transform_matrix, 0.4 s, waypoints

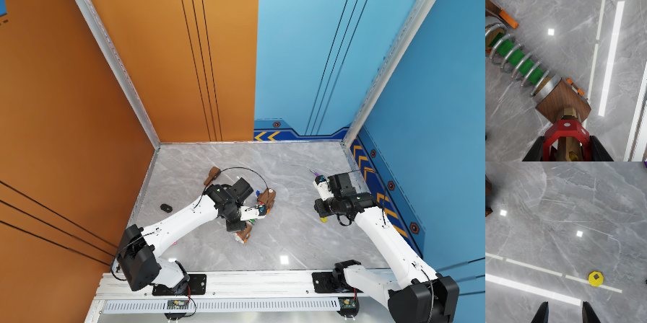R 248 -254 141, 40 11 -91, 26 -97 0, 30. L 183 66 140, 3 -26 -96, -99 -11 0, 39. Camera -113 53 892, 63 0 -78, -1 -100 -2
right matrix: 0.877 0.258 0.405 0.248 0.233 -0.966 0.111 -0.254 0.420 -0.003 -0.908 0.141; gripper: 0.030
left matrix: 0.101 -0.994 0.030 0.183 -0.959 -0.106 -0.264 0.066 0.266 -0.002 -0.964 0.140; gripper: 0.039

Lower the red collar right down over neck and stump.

right matrix: 0.877 0.258 0.406 0.248 0.232 -0.966 0.111 -0.254 0.421 -0.003 -0.907 0.141; gripper: 0.031
left matrix: 0.101 -0.994 0.036 0.182 -0.957 -0.107 -0.271 0.067 0.273 -0.008 -0.962 0.132; gripper: 0.000
